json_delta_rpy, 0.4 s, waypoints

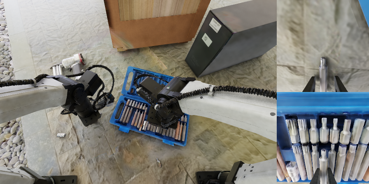R 204 -94 47, -1 0 -100, -32 -95 0, 10. L 242 185 15, -2 0 -100, -81 -59 1, 30. Camera 56 0 566, 49 -2 -87, -2 -100 1

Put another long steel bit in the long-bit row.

{"right": {"position": {"x": -0.4, "y": -0.3, "z": 0.9}, "rotation": {"roll": -0.2, "pitch": 0.2, "yaw": 0.0}, "grip": 0.00}, "left": {"rotation": {"roll": -0.1, "pitch": -0.2, "yaw": 0.1}, "grip": 0.28}}
